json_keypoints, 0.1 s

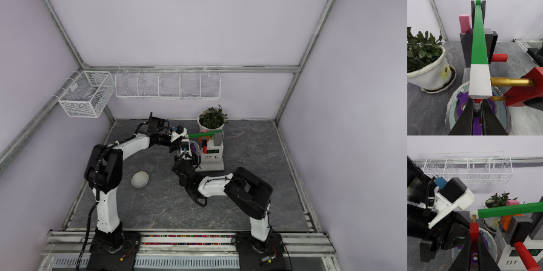R 369 13 214, 100 4 0, 4 -100 -2, 11. L 417 16 159, 5 -92 -39, -100 -4 -1, 11. Camera -132 -64 886, 64 0 -77, 0 -100 0
{"right": {"points": [248.9, 8.4, 213.9, 368.1, 28.9, 214.6, 369.4, -2.3, 214.1]}, "left": {"points": [411.1, 126.6, 205.9, 401.2, 15.5, 159.2, 431.9, 16.8, 159.5]}}

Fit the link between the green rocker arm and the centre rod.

{"right": {"points": [251.3, 8.6, 213.4, 370.8, 23.3, 213.6, 371.6, 3.3, 213.3]}, "left": {"points": [410.7, 128.6, 203.1, 406.7, 17.7, 156.3, 426.6, 18.7, 156.5]}}
